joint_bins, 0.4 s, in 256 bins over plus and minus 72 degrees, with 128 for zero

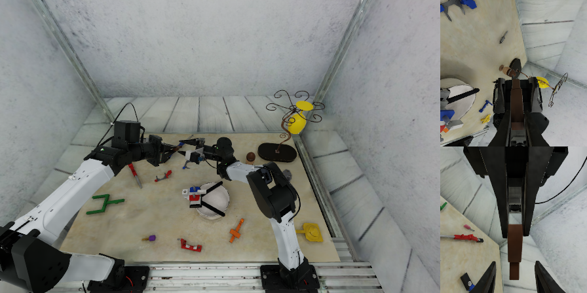R joints 31 126 81 59 -49 -44, 420 101 249, 16 98 15, 55 -21 81, 43. L joints -14 84 77 -31 27 -86, 386 125 277, 56 -62 -55, 56 -21 80, 12. Camera -55 -55 792, 66 -1 -75, -1 -100 0

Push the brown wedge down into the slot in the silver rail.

128 128 128 128 128 128 0 128 128 128 128 128 128 1
